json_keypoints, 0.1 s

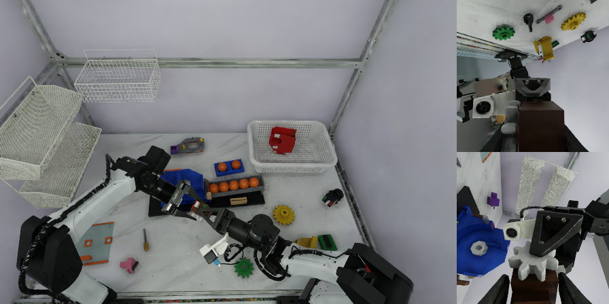R 219 15 214, 47 88 1, -26 13 96, 51. L 227 37 221, -28 -83 -48, 84 -45 30, 49. Camera -120 -41 891, 65 -2 -76, -2 -100 1
{"right": {"points": [163.1, -91.4, 212.6, 228.6, 10.0, 179.8, 210.2, 19.1, 247.4]}, "left": {"points": [260.4, 136.4, 279.0, 256.1, 20.9, 231.7, 197.8, 52.3, 211.2]}}

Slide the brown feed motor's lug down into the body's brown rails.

{"right": {"points": [163.4, -91.6, 212.6, 229.6, 9.4, 179.5, 211.0, 18.6, 248.3]}, "left": {"points": [260.4, 136.4, 279.0, 238.0, 30.7, 225.3, 215.9, 42.5, 217.5]}}
